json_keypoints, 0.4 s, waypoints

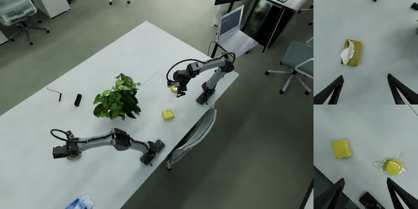R 152 -109 163, 20 27 -94, 72 -69 -5, 93. L 342 655 177, 51 -13 -85, -27 -96 -2, 93. Camera -266 579 1314, 34 -37 -86, -74 -68 0
{"right": {"points": [128.5, -141.6, 276.4, 111.4, -70.2, 165.8, 193.1, -148.4, 160.7]}, "left": {"points": [281.1, 670.5, 279.3, 326.5, 600.5, 176.1, 357.5, 709.4, 178.0]}}

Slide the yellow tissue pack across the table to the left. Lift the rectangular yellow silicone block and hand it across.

{"right": {"points": [90.8, -55.5, 222.9, 62.0, 15.1, 114.3, 158.5, -43.8, 109.3]}, "left": {"points": [292.6, 743.0, 210.0, 345.1, 670.4, 112.2, 386.3, 775.4, 121.8]}}
